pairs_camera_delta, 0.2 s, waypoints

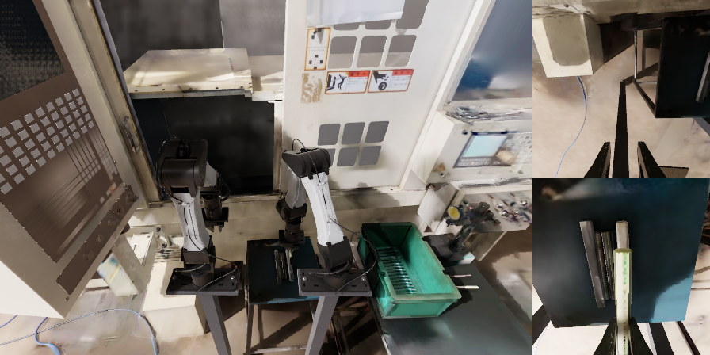R 101 301 1067, 0 77 64, 100 0 0, 12. L -189 199 980, 0 76 65, 100 -3 4, 26. Camera 890, 0 -78 -62

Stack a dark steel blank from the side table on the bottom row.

R: position x=-15 y=+18 z=+14 rotation rx=+0.9 ry=-0.6 rz=-1.0 grip=-12 | L: position x=+0 y=+0 z=+0 grip=+1
